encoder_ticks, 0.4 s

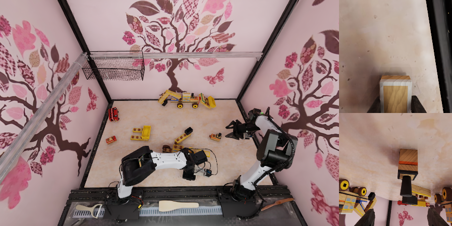R joints -21 102 73 -59 -38 85, 342 -330 113, 26 56 -79, -95 30 -9, 58. L joints -70 111 72 -38 8 33, 106 -73 25, -6 -24 -97, -97 25 0, 30. Camera -123 63 887, 63 -1 -77, -2 -100 0
1805,3209,2881,1379,1617,3015,58,1248,3311,2864,1612,2141,2421,30

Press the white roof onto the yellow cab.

1828,3196,2932,1316,1646,2875,59,1263,3240,2956,1480,2147,2434,17
